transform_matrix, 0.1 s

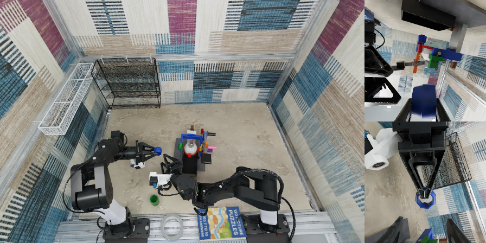R 246 135 173, 83 56 -6, 27 -30 91, 55. L 293 182 172, 15 -95 -26, 97 19 -17, 27. Camera -112 48 915, 62 0 -79, -3 -100 -2
right matrix: -0.489 0.269 0.830 0.246 0.775 -0.302 0.555 0.135 0.400 0.914 -0.061 0.173; gripper: 0.055
left matrix: -0.216 0.965 0.145 0.293 0.228 0.195 -0.954 0.182 -0.949 -0.173 -0.262 0.172; gripper: 0.027

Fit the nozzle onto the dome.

right matrix: -0.474 0.244 0.846 0.252 0.775 -0.339 0.533 0.137 0.417 0.908 -0.029 0.175; gripper: 0.054
left matrix: -0.216 0.965 0.146 0.293 0.226 0.194 -0.955 0.182 -0.950 -0.173 -0.260 0.172; gripper: 0.000
